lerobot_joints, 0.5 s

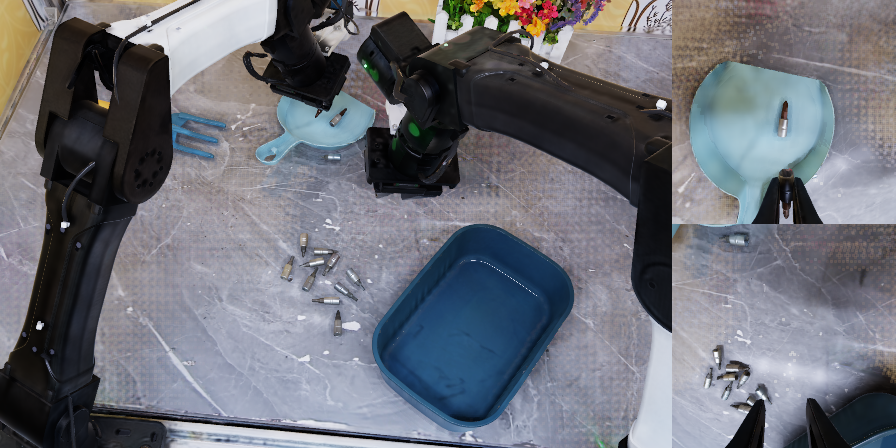R joints 40 112 89 -55 -3 32, 319 -31 107, 15 18 -97, 14 -98 -16, 29. L joints -24 135 117 -54 6 -2, 483 75 78, 25 -21 -94, -39 -91 10, 10. Camera -118 -4 726, 52 5 -85, 9 -100 -1
{"right_j1.pos": 39.6, "right_j2.pos": 111.7, "right_j3.pos": 88.9, "right_j4.pos": -54.5, "right_j5.pos": -3.4, "right_j6.pos": 32.4, "right_grip.pos": 31, "left_j1.pos": -24.1, "left_j2.pos": 134.9, "left_j3.pos": 117.1, "left_j4.pos": -53.7, "left_j5.pos": 5.7, "left_j6.pos": -2.1, "left_grip.pos": 10}

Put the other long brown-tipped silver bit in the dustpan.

{"right_j1.pos": 51.2, "right_j2.pos": 115.0, "right_j3.pos": 91.4, "right_j4.pos": -67.7, "right_j5.pos": -6.0, "right_j6.pos": 45.7, "right_grip.pos": 31, "left_j1.pos": -20.3, "left_j2.pos": 143.5, "left_j3.pos": 130.2, "left_j4.pos": -56.7, "left_j5.pos": 11.2, "left_j6.pos": 8.4, "left_grip.pos": 0}
